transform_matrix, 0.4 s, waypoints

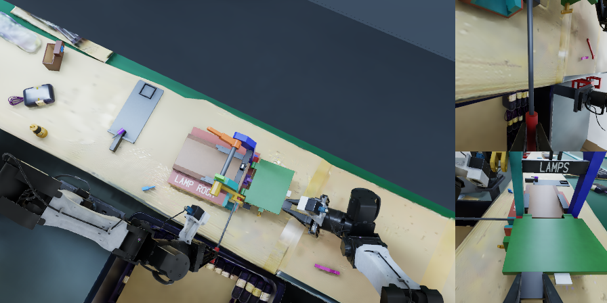R 252 -108 74, -8 94 -32, 100 9 1, 22. L 56 15 56, 32 -66 -68, 6 -70 71, 11. Camera 64 -26 1053, 24 12 -96, 45 -89 0
right matrix: -0.037 0.996 -0.078 0.252 0.320 0.086 0.943 -0.108 0.947 0.010 -0.322 0.074; gripper: 0.022
left matrix: 0.947 0.056 0.318 0.056 0.263 -0.704 -0.659 0.015 0.187 0.708 -0.681 0.056; gripper: 0.011

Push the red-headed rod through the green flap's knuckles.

right matrix: -0.027 0.998 -0.056 0.251 0.344 0.062 0.937 -0.105 0.938 0.006 -0.345 0.063; gripper: 0.000
left matrix: 0.947 0.054 0.318 0.056 0.262 -0.705 -0.659 0.015 0.188 0.707 -0.681 0.056; gripper: 0.000
